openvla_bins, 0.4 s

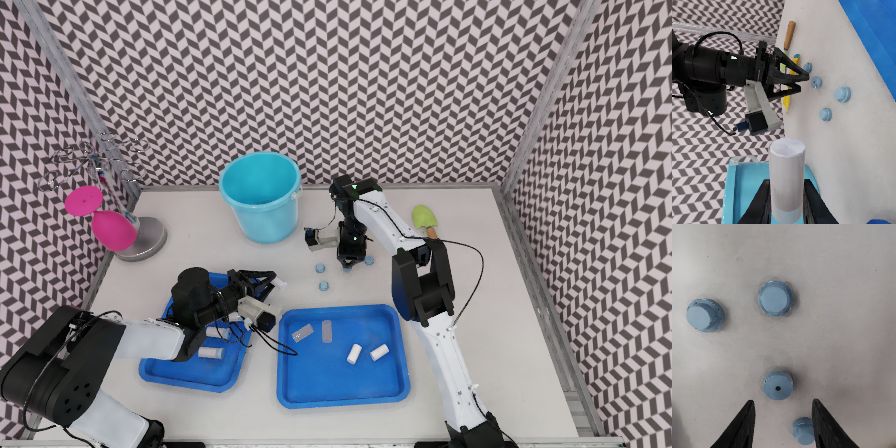R 29 89 1011, -12 63 77, 1 -77 64, 41. L -148 126 882, 76 -32 57, -9 81 57, 23. Camera 881, -1 -64 -77

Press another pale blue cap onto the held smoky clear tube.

129 140 139 126 129 127 114 128 128 128 128 128 128 48
